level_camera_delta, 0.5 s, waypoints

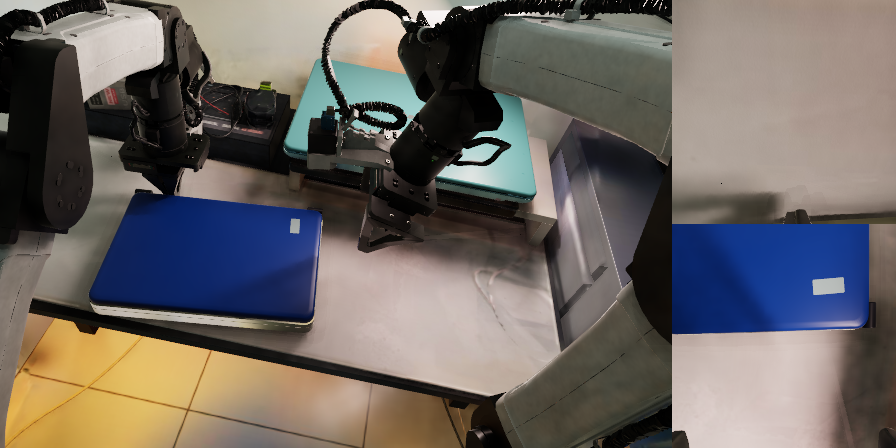R 84 411 379, -36 93 3, 7 -1 100, 93. L -180 514 483, -1 100 -5, 100 0 -9, 0. Camera 538, 8 75 65, 99 -11 0

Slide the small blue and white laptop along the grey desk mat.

R534468511493524500501 L491501475493498502500
